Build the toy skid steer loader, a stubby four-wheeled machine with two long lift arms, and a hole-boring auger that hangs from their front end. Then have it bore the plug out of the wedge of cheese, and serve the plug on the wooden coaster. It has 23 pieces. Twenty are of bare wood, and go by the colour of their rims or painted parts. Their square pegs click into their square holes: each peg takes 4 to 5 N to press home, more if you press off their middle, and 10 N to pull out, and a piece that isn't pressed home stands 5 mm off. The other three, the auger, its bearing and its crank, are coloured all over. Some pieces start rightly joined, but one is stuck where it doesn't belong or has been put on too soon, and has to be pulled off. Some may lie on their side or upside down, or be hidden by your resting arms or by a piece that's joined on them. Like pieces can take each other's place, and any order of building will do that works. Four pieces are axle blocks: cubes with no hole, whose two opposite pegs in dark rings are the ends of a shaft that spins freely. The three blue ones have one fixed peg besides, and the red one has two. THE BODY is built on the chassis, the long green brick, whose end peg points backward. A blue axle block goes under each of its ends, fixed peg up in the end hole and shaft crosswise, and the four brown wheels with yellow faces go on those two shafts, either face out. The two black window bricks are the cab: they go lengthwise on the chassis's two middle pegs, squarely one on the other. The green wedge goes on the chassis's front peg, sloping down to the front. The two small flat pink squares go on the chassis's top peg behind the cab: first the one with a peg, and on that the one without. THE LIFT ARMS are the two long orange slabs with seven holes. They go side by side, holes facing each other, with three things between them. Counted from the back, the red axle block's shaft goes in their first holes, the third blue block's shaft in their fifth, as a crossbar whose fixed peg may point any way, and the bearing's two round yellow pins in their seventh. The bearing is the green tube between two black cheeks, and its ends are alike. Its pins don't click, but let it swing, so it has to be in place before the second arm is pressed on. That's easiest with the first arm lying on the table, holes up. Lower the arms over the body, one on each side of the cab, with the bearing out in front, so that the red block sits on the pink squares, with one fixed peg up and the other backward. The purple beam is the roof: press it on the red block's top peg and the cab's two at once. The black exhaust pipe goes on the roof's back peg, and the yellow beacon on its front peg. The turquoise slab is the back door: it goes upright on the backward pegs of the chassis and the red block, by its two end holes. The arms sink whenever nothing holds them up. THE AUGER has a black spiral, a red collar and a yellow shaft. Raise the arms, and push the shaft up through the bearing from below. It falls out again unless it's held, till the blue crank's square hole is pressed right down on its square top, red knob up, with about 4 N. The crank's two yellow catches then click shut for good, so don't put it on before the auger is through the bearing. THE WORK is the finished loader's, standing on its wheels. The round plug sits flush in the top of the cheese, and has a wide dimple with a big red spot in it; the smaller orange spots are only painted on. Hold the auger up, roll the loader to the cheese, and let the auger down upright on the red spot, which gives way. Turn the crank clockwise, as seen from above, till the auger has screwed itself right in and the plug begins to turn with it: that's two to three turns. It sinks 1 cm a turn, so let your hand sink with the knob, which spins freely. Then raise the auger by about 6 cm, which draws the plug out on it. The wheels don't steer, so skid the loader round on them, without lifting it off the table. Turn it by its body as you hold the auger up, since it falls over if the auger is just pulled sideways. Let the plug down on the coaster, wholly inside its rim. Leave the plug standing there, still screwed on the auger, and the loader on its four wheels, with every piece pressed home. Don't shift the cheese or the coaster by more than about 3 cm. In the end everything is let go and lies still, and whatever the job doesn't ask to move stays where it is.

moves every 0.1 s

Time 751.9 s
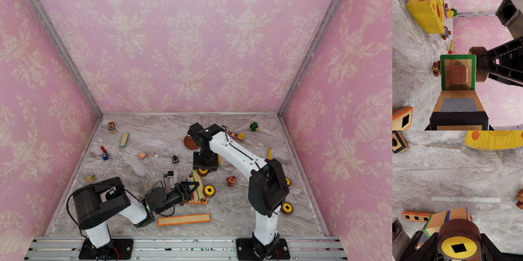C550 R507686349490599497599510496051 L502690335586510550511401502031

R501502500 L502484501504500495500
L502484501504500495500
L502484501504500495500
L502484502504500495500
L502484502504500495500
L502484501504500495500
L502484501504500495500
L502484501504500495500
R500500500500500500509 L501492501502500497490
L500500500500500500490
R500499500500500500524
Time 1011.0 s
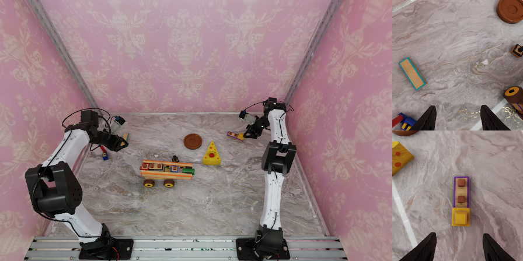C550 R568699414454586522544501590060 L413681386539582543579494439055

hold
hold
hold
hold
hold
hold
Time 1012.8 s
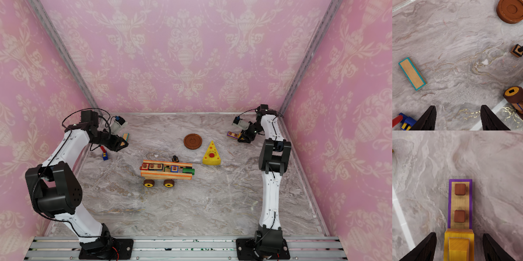C550 R563713417454586521544502590060 L413681386539582543579494439055

R495501504
R496500503
R496501502
R497499503
R498499502
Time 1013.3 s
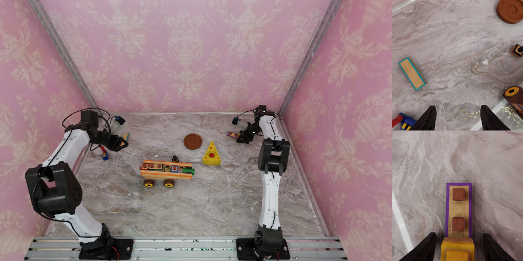C550 R561715418454586522544501590060 L413681386539582543579494439055

R498498501
R499498500
R499498500
R499498499
R499498499
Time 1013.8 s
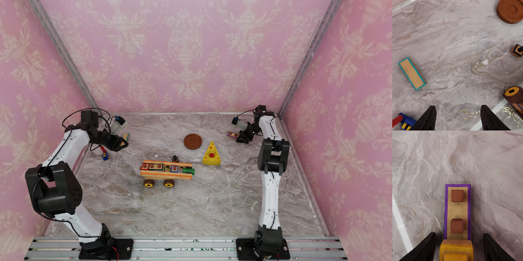C550 R561715418454586523544500590060 L413681386539582543579494439055

R500497499
R500496499
R500496499
R500497499
R500497499
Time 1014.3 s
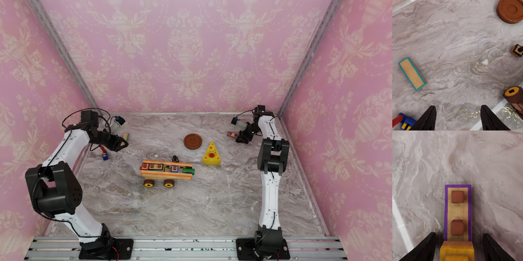C550 R561715418455587523545500589060 L413681386539582543579494439055

R501497500
R501497500
R501497500
R501497500500500501461
R501497500500500501461
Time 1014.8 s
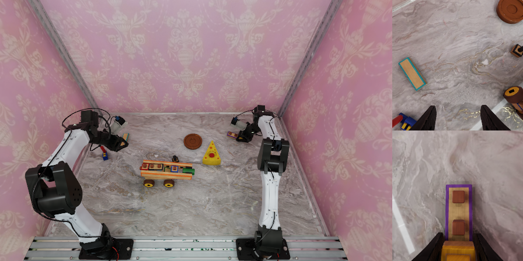C550 R561715418456587522545500589036 L413681386539582543579494439055

R501497501501500501479
R501497501501500501491
R501497501501500501491
R500497501501500501491
R500497501
R499497501
R499486495
R499475489
R496463487501498500490
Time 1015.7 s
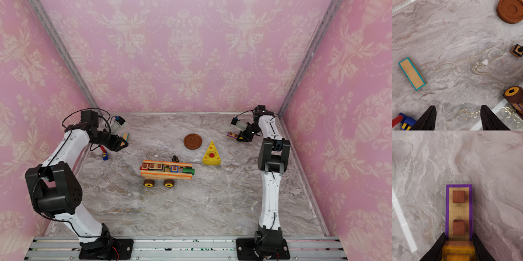C550 R560712415455587521545501589031 L413681386539582543579494439055

R492454490502496500490
R487456490502495500490
R484460488501495501490
R478464482499495501490
R472464481500494501490
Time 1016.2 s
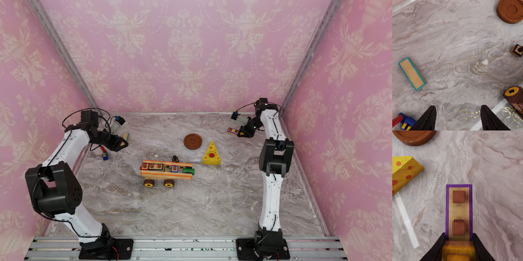C550 R557697411455587520542500591031 L413681386539582543579494439055

R468466481501494501490
R467469480500494501490
R467476478499495501490
R467482478498495501490
R467487476497496501490
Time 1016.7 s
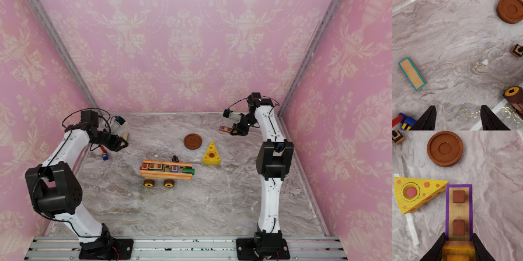C550 R544685403453587518534499594031 L413681386539582543579494439055

R466487478498497501490
R466487479499497501490
R465487480500497501490
R465488483501498500490
R465490483501498500490
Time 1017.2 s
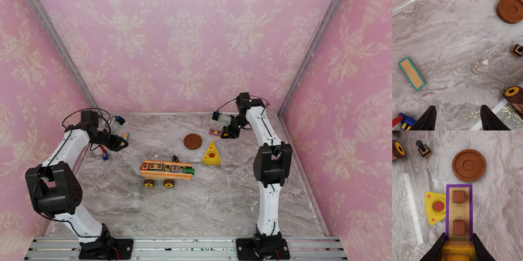C550 R530678393451586513527501596031 L413681386539582543579494439055

R466491484501498500490
R466493484501498500490
R467494485501498499490
R466495485500498499490
R466496485501499499490
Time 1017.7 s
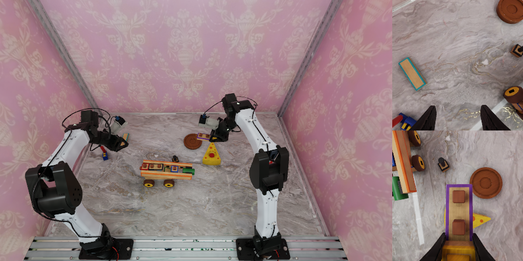C550 R515674384450586510521501598031 L413681386539582543579494439055

R466497484500499499490
R466498483501499499490
R465496485501499500490
R465498485501499500490
R465498486501499500490
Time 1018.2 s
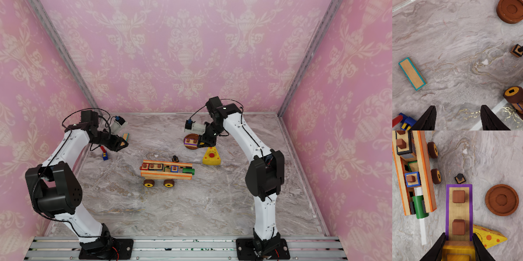C550 R502672376450586507515501599031 L413681386539582543579494439055

R465499486502499500490
R465500486502499500490
R464500486502499500490
R463499487502499500490
R463500487502499500490
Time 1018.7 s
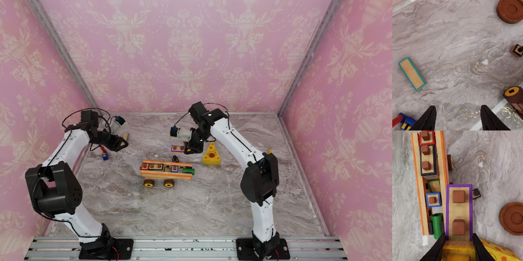C550 R487671365450587502509502600031 L413681386539582543579494439055

R462499488502499500490
R461499489503499501490
R459500491503499501490
R470504498
R472507501
